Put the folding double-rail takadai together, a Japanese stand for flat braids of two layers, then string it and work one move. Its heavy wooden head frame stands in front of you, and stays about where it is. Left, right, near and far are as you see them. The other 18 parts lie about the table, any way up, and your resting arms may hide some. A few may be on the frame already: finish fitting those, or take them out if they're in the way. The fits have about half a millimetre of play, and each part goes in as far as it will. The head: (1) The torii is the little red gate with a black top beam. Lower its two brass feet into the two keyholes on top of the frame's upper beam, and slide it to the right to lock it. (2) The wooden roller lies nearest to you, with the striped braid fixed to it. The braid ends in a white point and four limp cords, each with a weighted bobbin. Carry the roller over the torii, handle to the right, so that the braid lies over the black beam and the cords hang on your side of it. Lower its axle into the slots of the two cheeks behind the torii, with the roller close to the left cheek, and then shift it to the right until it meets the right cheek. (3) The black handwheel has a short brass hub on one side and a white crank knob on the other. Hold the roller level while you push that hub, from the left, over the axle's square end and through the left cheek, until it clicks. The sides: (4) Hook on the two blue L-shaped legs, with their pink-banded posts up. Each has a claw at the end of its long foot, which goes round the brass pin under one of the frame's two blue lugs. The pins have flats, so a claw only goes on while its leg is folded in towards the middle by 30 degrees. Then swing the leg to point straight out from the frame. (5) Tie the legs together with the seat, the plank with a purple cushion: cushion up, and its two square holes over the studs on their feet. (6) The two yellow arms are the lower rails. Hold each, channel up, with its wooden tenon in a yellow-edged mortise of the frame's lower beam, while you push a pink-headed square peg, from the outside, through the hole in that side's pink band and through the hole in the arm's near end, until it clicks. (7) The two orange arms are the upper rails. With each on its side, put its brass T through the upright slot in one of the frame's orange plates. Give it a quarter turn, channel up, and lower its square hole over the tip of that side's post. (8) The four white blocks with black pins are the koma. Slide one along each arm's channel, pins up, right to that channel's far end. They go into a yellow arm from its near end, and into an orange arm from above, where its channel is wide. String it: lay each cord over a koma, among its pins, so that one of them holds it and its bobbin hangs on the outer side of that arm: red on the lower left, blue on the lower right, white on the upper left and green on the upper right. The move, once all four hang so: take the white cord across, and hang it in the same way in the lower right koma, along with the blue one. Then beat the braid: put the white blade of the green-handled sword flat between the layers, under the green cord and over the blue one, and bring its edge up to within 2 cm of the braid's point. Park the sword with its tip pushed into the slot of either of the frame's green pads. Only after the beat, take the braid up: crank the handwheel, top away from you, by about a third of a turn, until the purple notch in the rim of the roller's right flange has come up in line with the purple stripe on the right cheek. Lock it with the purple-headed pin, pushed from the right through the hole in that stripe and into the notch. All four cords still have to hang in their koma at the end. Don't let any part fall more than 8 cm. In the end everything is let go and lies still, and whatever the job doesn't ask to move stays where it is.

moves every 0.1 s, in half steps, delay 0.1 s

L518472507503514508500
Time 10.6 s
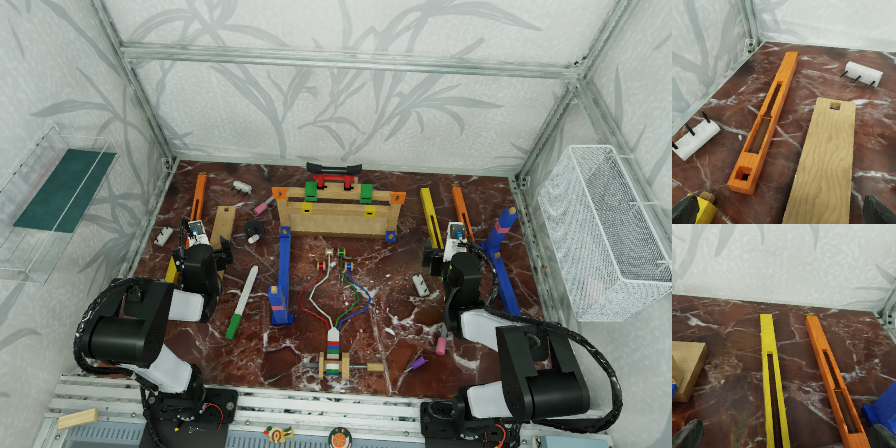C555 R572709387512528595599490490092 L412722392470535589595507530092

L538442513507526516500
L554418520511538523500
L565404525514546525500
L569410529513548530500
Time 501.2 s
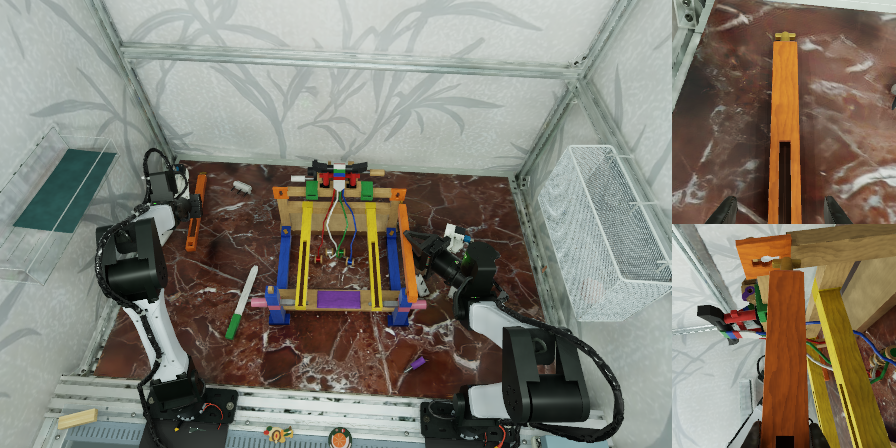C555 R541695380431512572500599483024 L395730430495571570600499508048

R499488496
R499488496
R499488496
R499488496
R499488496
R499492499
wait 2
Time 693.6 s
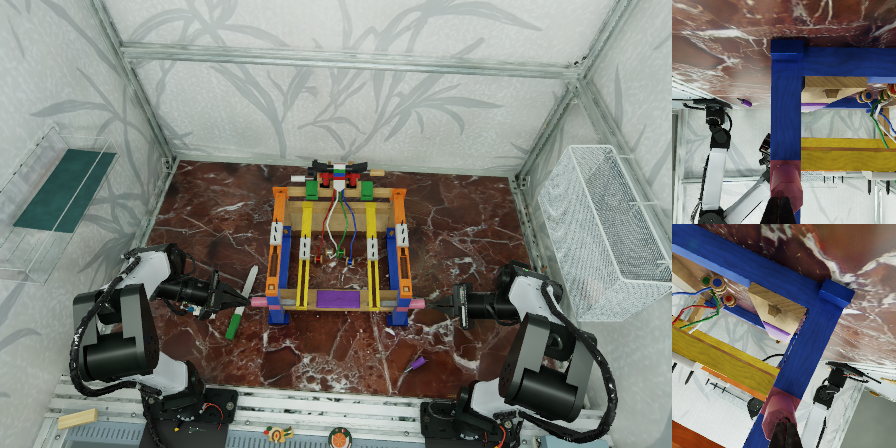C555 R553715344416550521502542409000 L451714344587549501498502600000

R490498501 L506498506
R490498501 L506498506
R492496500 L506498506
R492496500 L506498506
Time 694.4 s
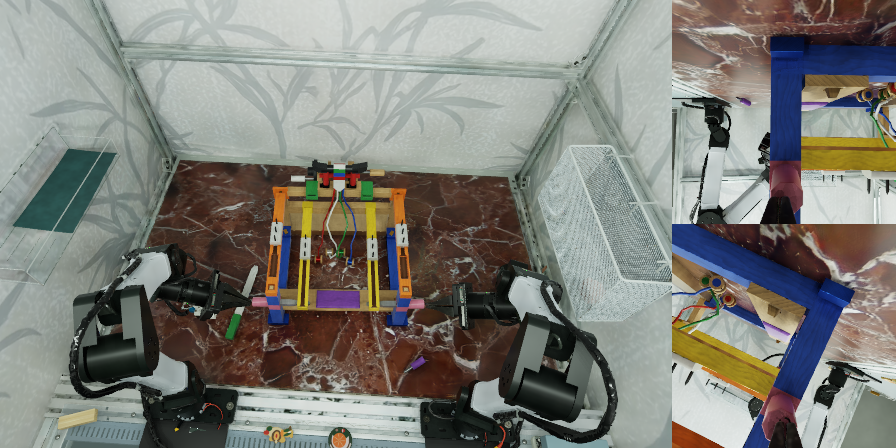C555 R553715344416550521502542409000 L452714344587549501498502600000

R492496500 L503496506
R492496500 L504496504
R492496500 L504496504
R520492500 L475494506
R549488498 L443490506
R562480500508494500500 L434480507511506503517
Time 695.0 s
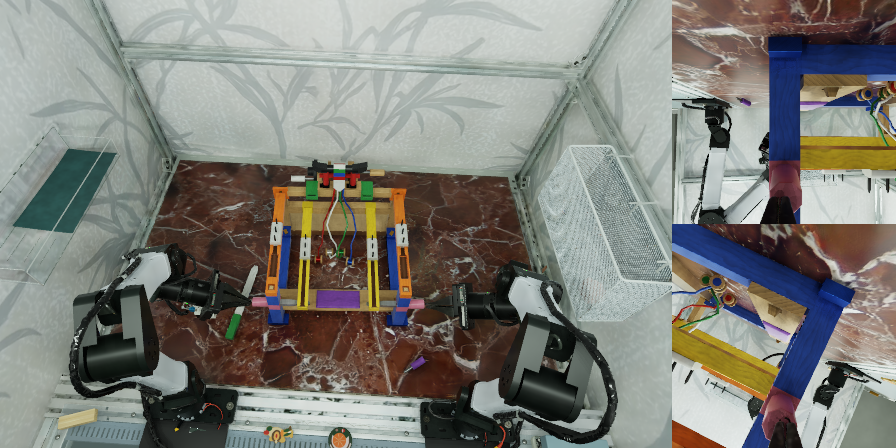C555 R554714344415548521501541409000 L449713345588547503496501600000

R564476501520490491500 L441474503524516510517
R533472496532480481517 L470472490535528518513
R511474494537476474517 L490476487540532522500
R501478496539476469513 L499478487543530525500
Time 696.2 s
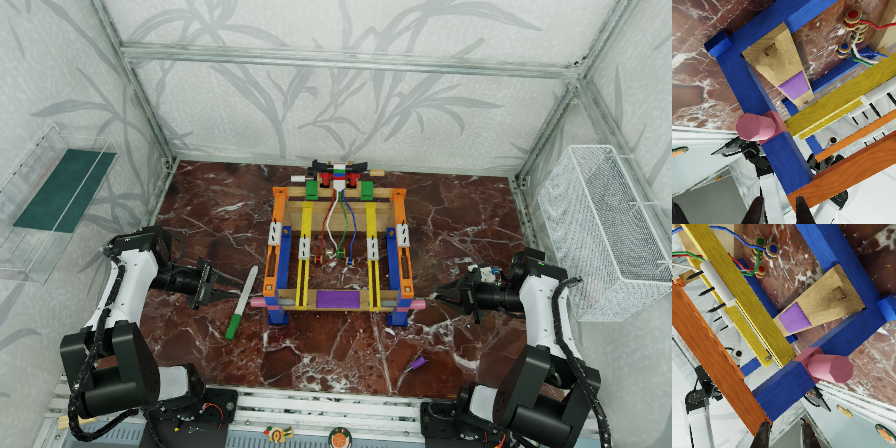C555 R554699345420553529533578447016 L449700346580560511529447580016

R510476530554482460500 L493478527558524532500
R511476531554484460500 L493478530558522532500
R513474535556484460500 L492478531561522532500
R513470535558484462500 L492476534562522534500
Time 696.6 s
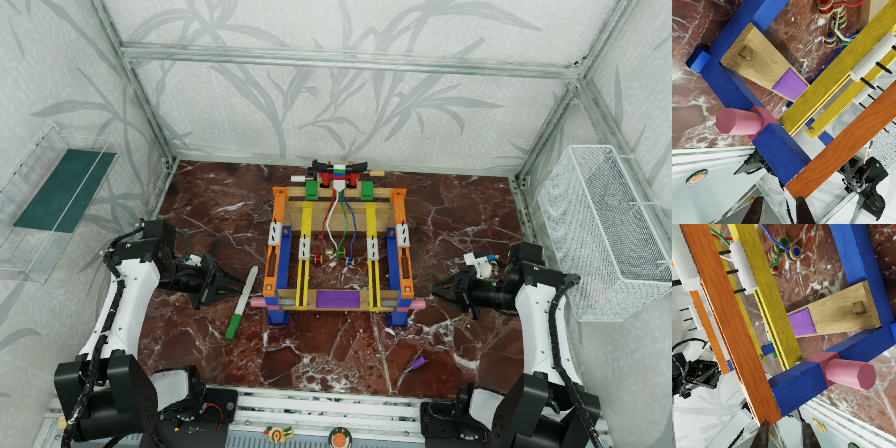C555 R552695346423555533546583469016 L451696346576563516542434562016

R513468538559484460500 L490474535564522532500
R511468540559486460500 L492472540565520534500
R511464540561486459500 L490470541567520532500
R513462541562488460500 L492466542568520534500
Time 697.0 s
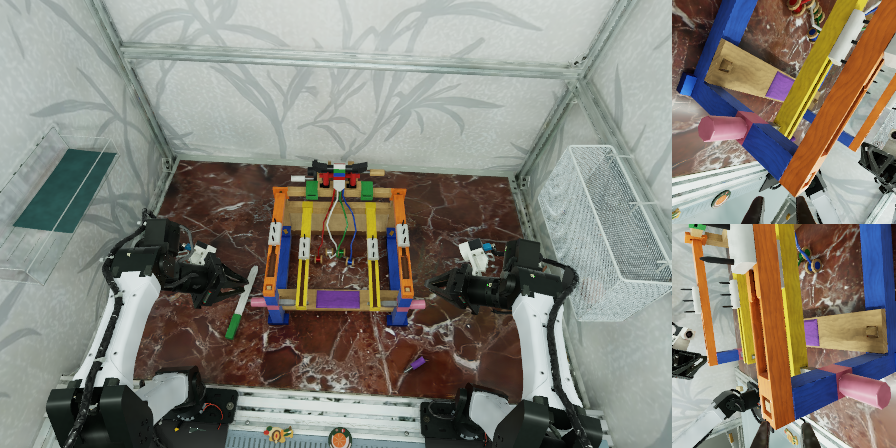C555 R549691346426555538557582493016 L453693346573565522554426540016

R513462544562488460500 L492464545568520534500
R513460547563488462500 L493464547569520532500
R513458547563488462500 L493460550572518532500
R513456547563488462500 L492456551574518531500
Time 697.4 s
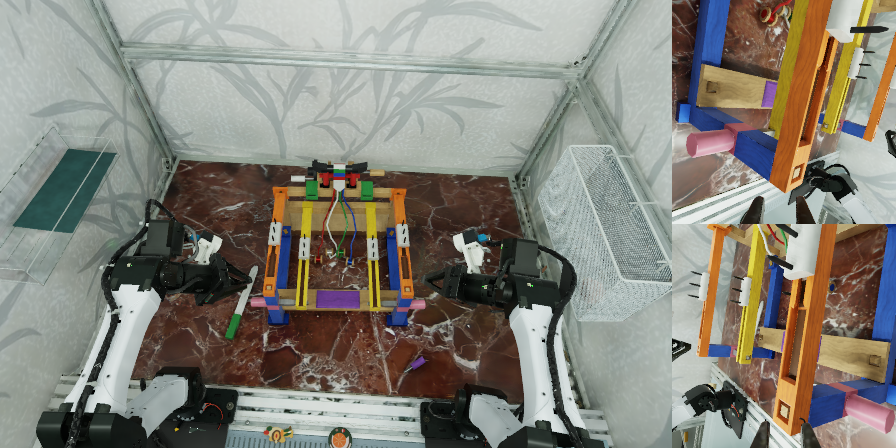C555 R547687348427553543565574517016 L455690346570565529564424515016

R512452545566490462500 L495456551574518531500
R510450547566490462500 L493456552574516531500
R510446547568490463500 L496456552574516531500
R512448548565492463500 L493454552574516531500
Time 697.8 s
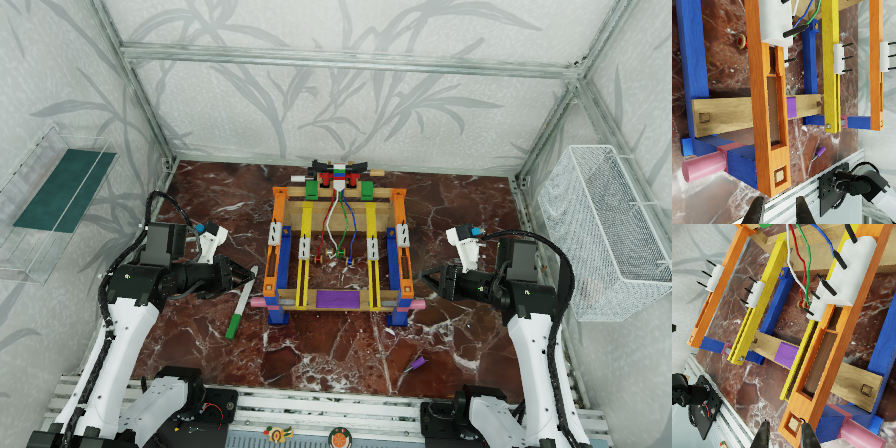C555 R544682348428551548569560540016 L457685347569562537570429488016

R513448549563492464500 L496456552574516531500
R512446548565494466500 L496456552572516529500
R512444548564494467500 L496454552574516528500
R510442547565496469500 L496450552575514527500
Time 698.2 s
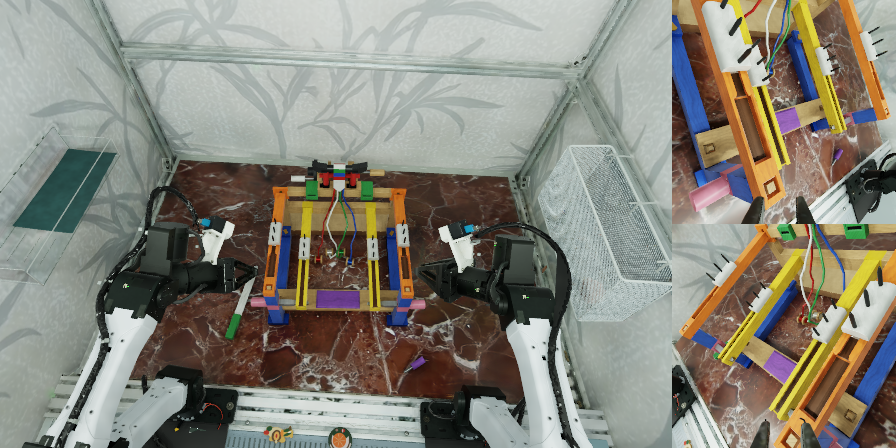C555 R542679350429548551570543557016 L459681349569558543572441464016

R512442545561496470500 L497448551575514527500
R512444545559498471500 L499448550574512525500
R513444544558498473500 L497446551572510524500
R513446544554500474500 L496446550569510524500
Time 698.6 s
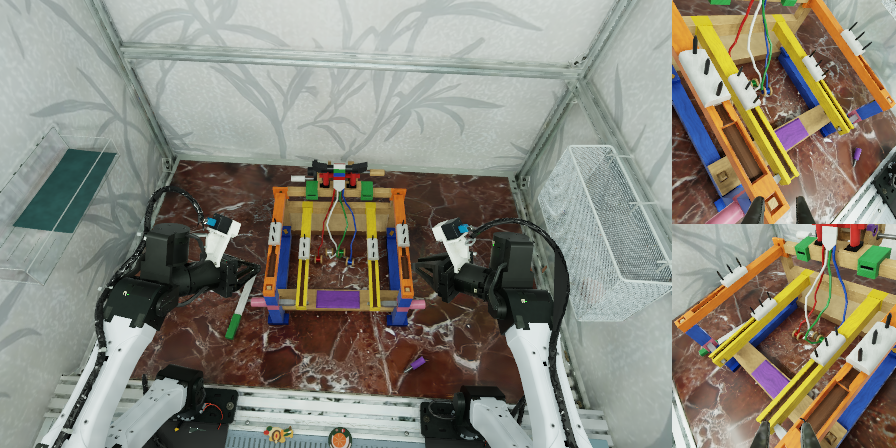C555 R540675351428544554568526569016 L461678350570553548571457444016

R514446542551502477500 L496444550568508522500
R516450541545504480500 L497444548565508520500
R517452540540506483500 L496446547564506518500
R519456538534510486500 L495450545555502515500
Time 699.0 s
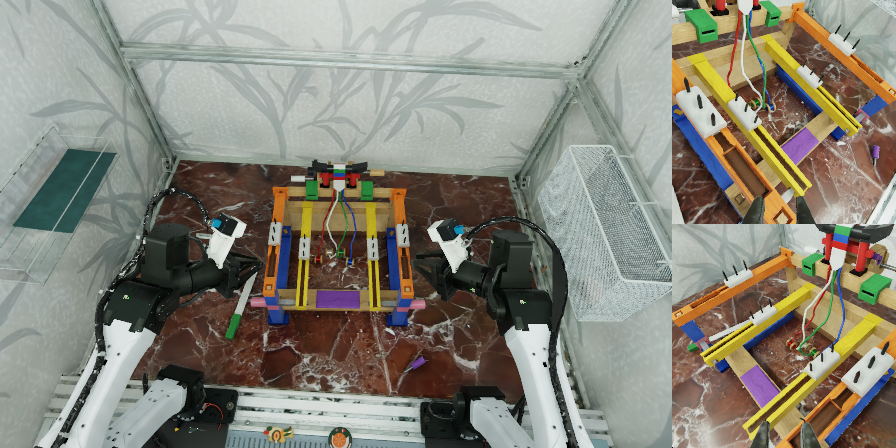C555 R540674352428541555565514575016 L462676351571548551568473432016

R519458535531510489500 L495450542554502514500
R519458535530512490500 L496450541551500514500
R520460534527512490500 L495452540548500511500
R520462534525512491500 L493454538544498510500
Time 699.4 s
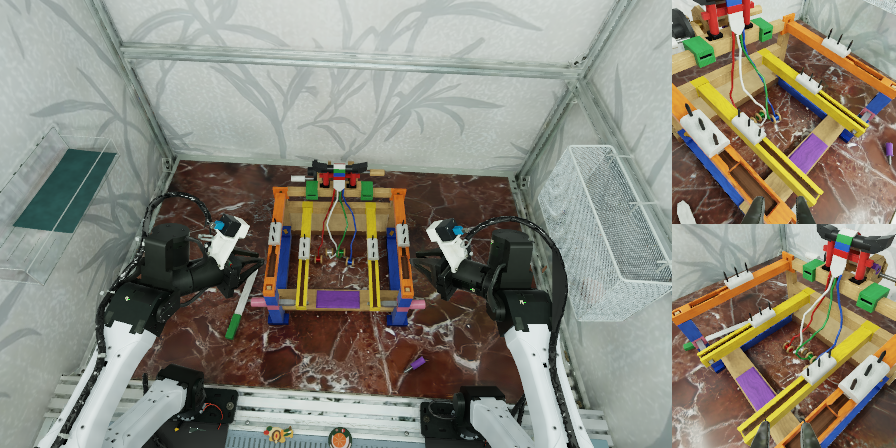C555 R539673352428540556565510576016 L463674352572545553564483425016

R520464534524512490500 L490456538540494508500
R520464534524512490500 L490458535535494507500
R520464534523512491500 L490458535533492504500
R520464534523512491500 L490460535531492506500
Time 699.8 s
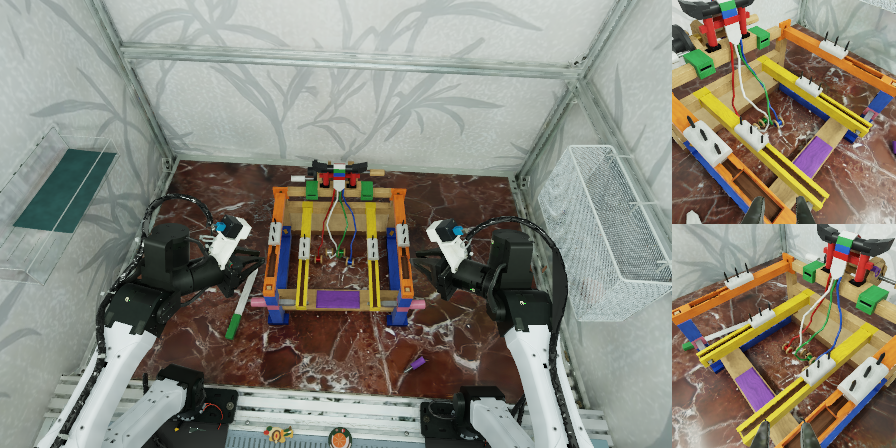C555 R539673352428540556564510576016 L463673352573543553563488424016

R520464534523512491500 L489462534530492504500
R520464534523512491500 L489462534530492504500
R520464534523512491500 L489462534528492503500
R520464534523512491500 L489462534527492504500
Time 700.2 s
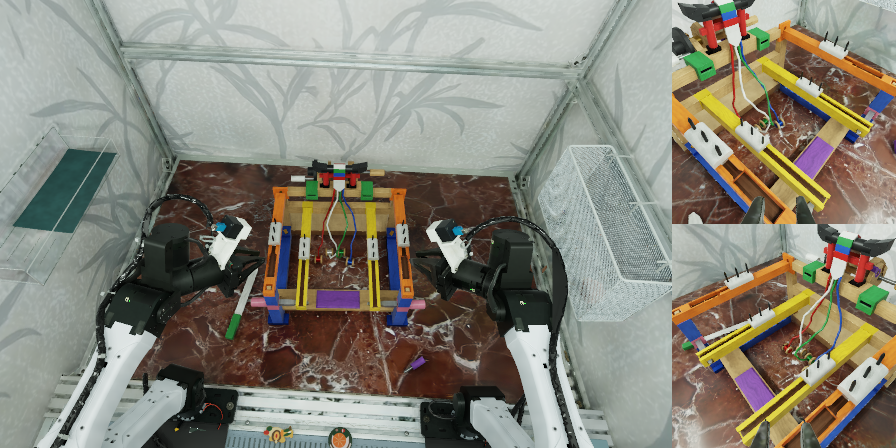C555 R539673352428540556564509576016 L463673352573543554563489423016

R520464534523512491500 L490462533527492504500
R520464534523512491500 L490462533528492503500
R520464534521514493500 L490460533528492503500
R519468532520512494500 L490460533528492503500
R514476525516510496500 L490462533527492504500
R514482520511508497500 L490460533527492504500
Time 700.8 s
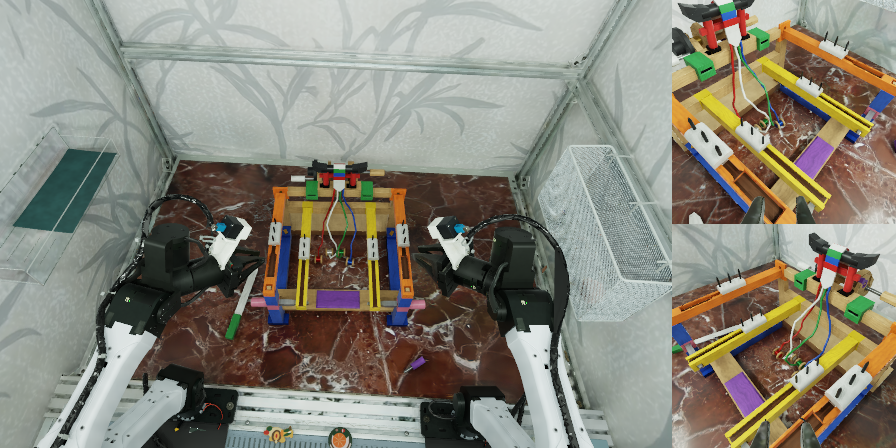C555 R540670354430539560566504575016 L463673352573543554563489423016

R511484517510508496500 L490460533527490504500
R511486517508506497500 L489460534528490503500
R510484516508506497500 L489460534528490503500
R510484516508506497500 L489462534527490504500
